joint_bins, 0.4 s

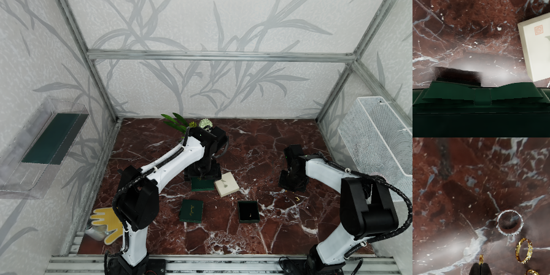R joints 6 97 56 -42 5 28, 306 -285 33, 12 -7 -99, -38 -92 1, 2. L joints -38 110 99 -80 -1 -43, 280 82 149, 0 1 -100, 8 -100 -1, 84. Camera -114 75 885, 63 -1 -77, 0 -100 1

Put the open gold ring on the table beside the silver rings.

128 127 128 128 128 128 0 128 128 128 128 128 128 220
